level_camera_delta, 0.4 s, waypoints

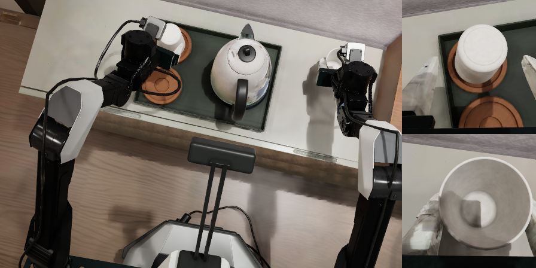R 356 1252 385, 7 64 76, 100 0 -9, 74. L -94 1198 427, 32 65 69, 92 -3 -40, 88. Camera 1596, 0 99 16, 100 0 0

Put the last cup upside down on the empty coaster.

R499490499500500501460 L499479450484490486501
